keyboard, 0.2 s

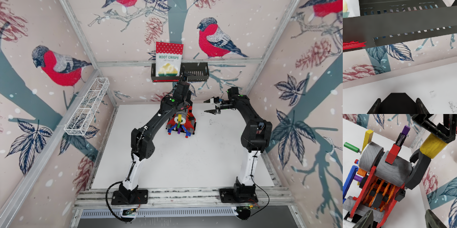R 214 652 606, -94 30 17, 2 -44 90, 59. L 71 576 672, 22 41 89, 97 1 -24, 38. Camera 897, -2 77 64, 100 2 0

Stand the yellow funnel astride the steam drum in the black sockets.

L> f2 x13
